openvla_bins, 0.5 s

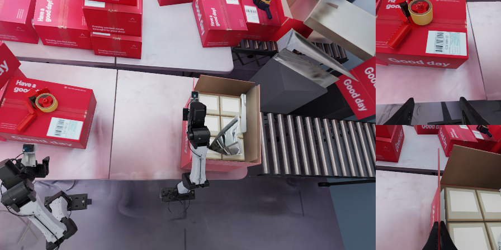R 28 -95 1097, 0 -56 83, 100 3 2, 4. L -636 145 964, -18 -41 89, 97 8 23, 62. Camera 1415, 24 -31 -92

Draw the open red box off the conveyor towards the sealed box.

120 128 126 130 126 123 0 128 128 128 128 128 128 166
